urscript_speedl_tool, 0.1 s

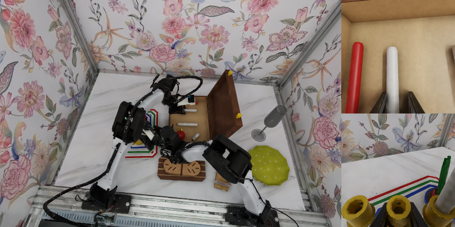R -137 802 410, -89 19 42, 42 0 91, 26. L 85 864 581, 64 77 3, -4 7 -100, 29. Camera 899, 1 84 54, 100 -2 0

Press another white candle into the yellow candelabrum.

speedl(in_tool([0.000, 0.000, 0.000, 0.00, 0.00, 0.00]), a=5) # right
rq_move(222) # right
speedl(in_tool([0.000, -0.004, 0.011, 0.00, 0.00, 0.00]), a=5) # left
rq_move(174) # left
